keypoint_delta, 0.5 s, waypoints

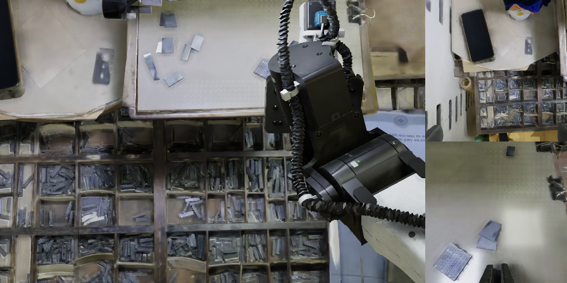R 109 656 305, 1 65 76, 100 -2 1, 7. L -268 494 227, 2 87 49, 100 -2 -1, 94. Camera 799, 0 95 32, 100 0 0

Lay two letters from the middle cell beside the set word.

R499499501505497504496497503 L500500500
